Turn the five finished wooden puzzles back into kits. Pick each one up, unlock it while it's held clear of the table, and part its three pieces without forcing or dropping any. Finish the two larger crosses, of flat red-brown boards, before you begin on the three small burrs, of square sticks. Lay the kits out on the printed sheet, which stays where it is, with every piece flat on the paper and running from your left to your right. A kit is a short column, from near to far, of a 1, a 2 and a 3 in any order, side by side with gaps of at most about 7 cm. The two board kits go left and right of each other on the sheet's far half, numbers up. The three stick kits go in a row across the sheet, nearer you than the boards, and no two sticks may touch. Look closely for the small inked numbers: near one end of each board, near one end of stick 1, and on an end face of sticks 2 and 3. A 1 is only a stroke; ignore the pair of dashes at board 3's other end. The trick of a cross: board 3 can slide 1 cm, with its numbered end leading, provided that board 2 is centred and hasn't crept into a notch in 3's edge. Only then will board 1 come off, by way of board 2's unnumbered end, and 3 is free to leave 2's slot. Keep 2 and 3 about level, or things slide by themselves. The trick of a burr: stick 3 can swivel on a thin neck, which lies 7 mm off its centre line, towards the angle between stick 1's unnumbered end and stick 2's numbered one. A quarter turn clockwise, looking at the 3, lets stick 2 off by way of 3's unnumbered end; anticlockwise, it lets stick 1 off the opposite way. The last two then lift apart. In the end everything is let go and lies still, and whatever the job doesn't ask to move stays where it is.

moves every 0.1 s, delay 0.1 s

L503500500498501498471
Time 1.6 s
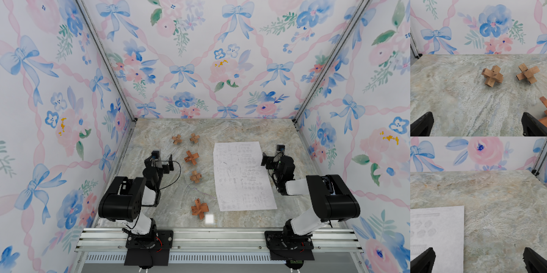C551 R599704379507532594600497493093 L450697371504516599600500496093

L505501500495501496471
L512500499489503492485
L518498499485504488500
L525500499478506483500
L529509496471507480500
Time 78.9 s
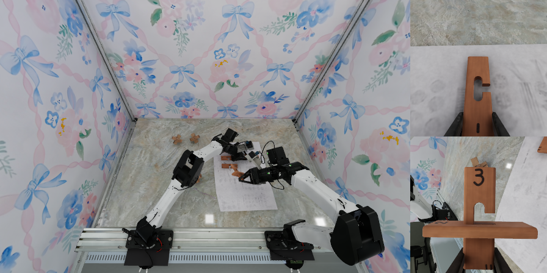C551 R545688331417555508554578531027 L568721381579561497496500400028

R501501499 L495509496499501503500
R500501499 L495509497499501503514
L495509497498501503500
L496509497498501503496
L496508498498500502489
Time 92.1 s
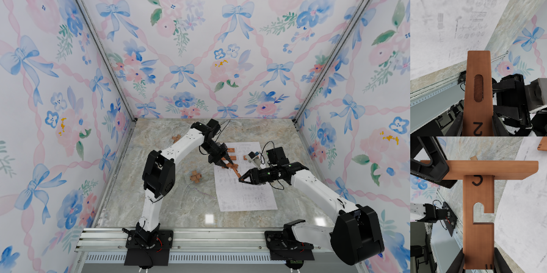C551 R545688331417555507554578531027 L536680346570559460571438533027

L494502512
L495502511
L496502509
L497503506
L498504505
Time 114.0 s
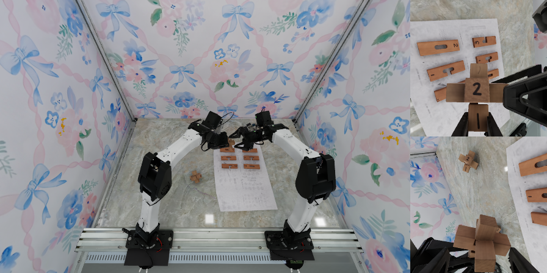C551 R539681381422558522552581471063 L535681375561576520579442480018

R500505501
R500506500
R500506500
R500506500
R500504500
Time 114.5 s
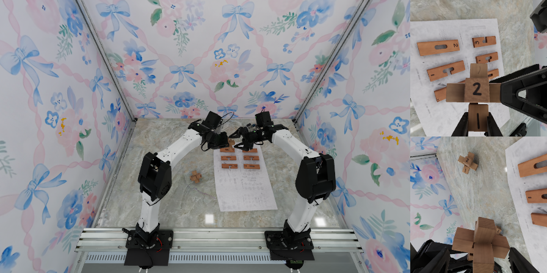C551 R539681381422558523551581470063 L535681375561576520579442480018

R500502500
hold
hold
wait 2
R500500499500500500460
R500500499500500500460
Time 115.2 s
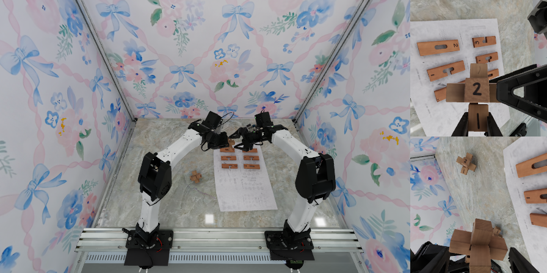C551 R539682381422559523551580469054 L535681375561576520579442480018

R500500500500500500471
R500499500501500500492
hold
hold
hold
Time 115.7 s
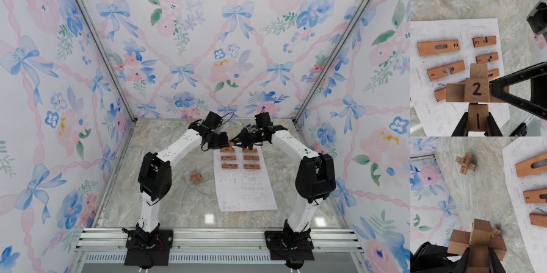C551 R539683381422559523551580469018 L535681375561577520579442480018

hold
R500498500501500500490
R500498500500500500490
R500498500500500500491
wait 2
R500498500506495498490
R500498501512491497490
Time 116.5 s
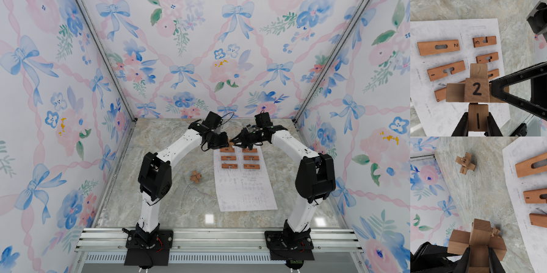C551 R539683381422559523551580470018 L535681375561577520579442480018

R501498502522483494490
R500498502529478492490
R500498503537472491490 L500499501499501500490
R501498504541468489490
R500498505544465489490
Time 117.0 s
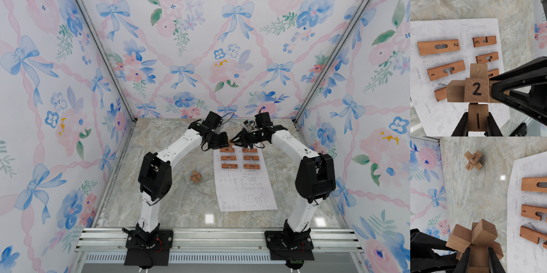C551 R539682381422558523561579505018 L535681375561577520579442481018

R500499505545464488490 L499500500498502500490
R500500504543465489490 L499501499498502500490
R500500503541467489490 L500501498498503500490
R499500503535472491490 L500500498498503500490
R499500502530476493490
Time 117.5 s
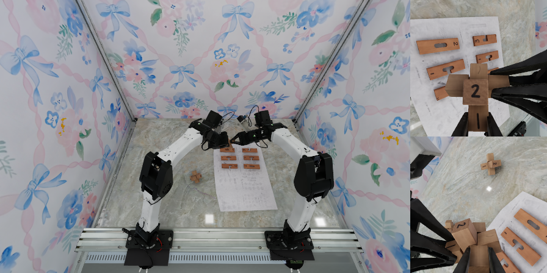C551 R539682383421558521556552564018 L535681375561577518579442481018

R500500503520483495490
R500500503511490497490
R500500502505494499490
R500501502502497500490
R500501502501498500521
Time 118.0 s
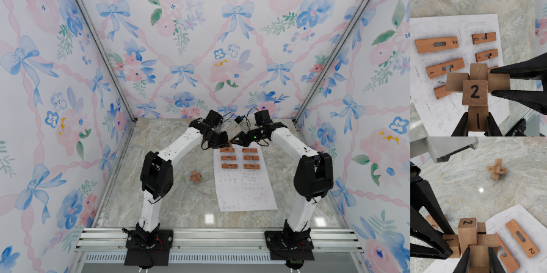C551 R539681383421559520546534582018 L535681374561578516579442480018

R500501502500498501521
R499501502500499501516
hold
R499499498 L499501501
R499499499
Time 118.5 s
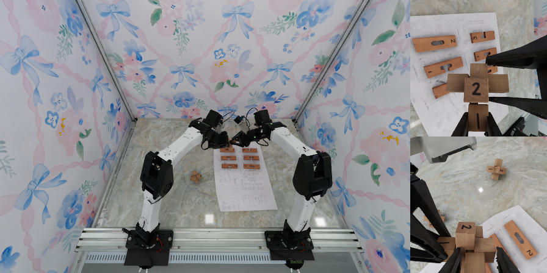C551 R539682383421559519545533583037 L535680374562577515578441480018

R502497498
R504495498
R510491496 L499501502
R516486495
R522482491499500502500
R524477486499499504500
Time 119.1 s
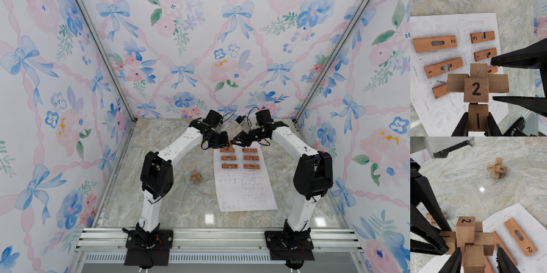C551 R542681383421559518545535583037 L535680374562577515578441480018

R525473471496498511500 L500498498498497500490
R525467457495497518500 L502495495496495499490
R517470452495497522500 L504486489491491497490
R508476454495496522500 L505478484487487495490
R496484469497496517500 L507472478484484494490
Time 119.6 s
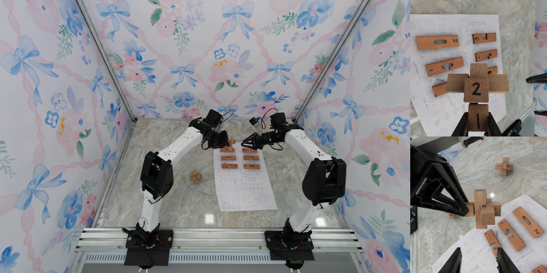C551 R552676373413547515539547579037 L535679374561578516579440487018

R490489483499497511500 L507469473482483493490
R492490492501499506500 L504470475484485494490
R494490494502499504500 L501470478487487494490
R497490494502500503500 L499473484492491495490
R498491493 L499477487496495496490
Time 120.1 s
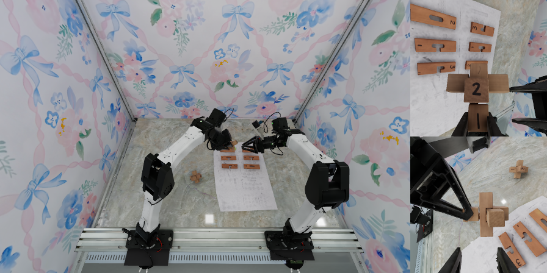C551 R550675369408538512532552579037 L538675369562578512577437511018

R498492492 L499480489498498496490
R498491493 L500482490500499497490
R498492494 L500482490500500497490
R499495497 L500482490500500497490
R500500498 L500483492501500497490
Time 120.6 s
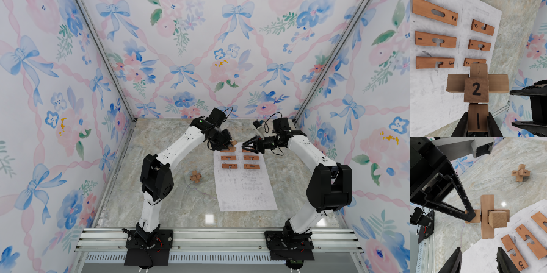C551 R550672368408536513531551580037 L538673368562578512576437516018

R500502499 L500488495
R500502500 L500496497
L501503499
L501506500
L501506500
